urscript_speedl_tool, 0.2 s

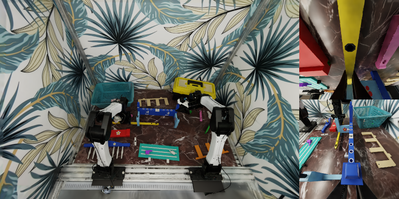R 231 775 531, -86 51 4, 5 0 100, 18. L -143 857 457, 25 97 0, 3 -1 100, 12. Camera 893, 2 78 63, 100 -2 0

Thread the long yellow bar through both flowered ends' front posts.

speedl(in_tool([0.000, 0.000, 0.000, 0.00, 0.00, 0.00]), a=5) # right
rq_move(255) # right
speedl(in_tool([-0.026, 0.000, 0.006, 0.00, 0.00, 0.00]), a=5) # left
rq_move(255) # left
